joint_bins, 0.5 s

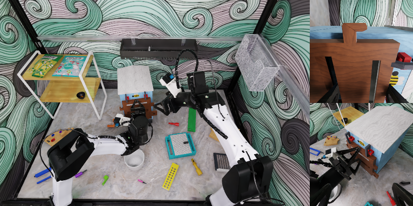R joints 16 90 89 -40 -37 -19, 375 -92 317, 43 74 -52, 82 -56 -12, 92. L joints -48 114 63 45 -59 -95, 427 29 208, 98 18 -4, 4 1 100, 69. Camera -124 -68 885, 65 1 -76, 1 -100 0

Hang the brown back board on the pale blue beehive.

128 128 128 128 128 128 255 128 128 128 128 128 128 77
